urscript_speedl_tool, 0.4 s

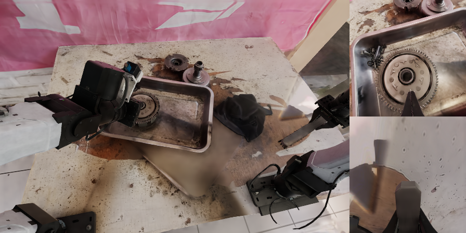R 519 493 301, 0 100 0, 48 0 -88, 25. L -85 438 310, 30 71 64, 90 0 -43, 0. Camera 541, 7 84 53, 100 -8 0

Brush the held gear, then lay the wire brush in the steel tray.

speedl(in_tool([-0.054, -0.203, -0.168, 0.08, 0.07, -0.15]), a=5) # right
rq_move(255) # right
speedl(in_tool([0.000, 0.000, 0.000, 0.00, 0.00, 0.00]), a=5) # left
rq_move(255) # left
